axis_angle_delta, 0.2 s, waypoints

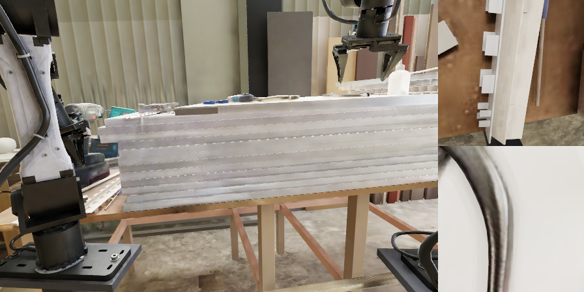R 310 -268 288, 35 -3 -94, -9 -100 0, 88. L 203 419 121, 15 -24 -96, 19 -95 26, 13. Camera -305 11 253, 97 12 -20, 11 -99 -5

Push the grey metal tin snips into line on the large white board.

right position: 3.8 2.4 0.0; rotation: 0.14 -0.41 0.90 3.9; gripper: 8.7
left position: -0.1 0.1 0.0; rotation: 0.22 -0.13 -0.97 0.2; gripper: 1.3
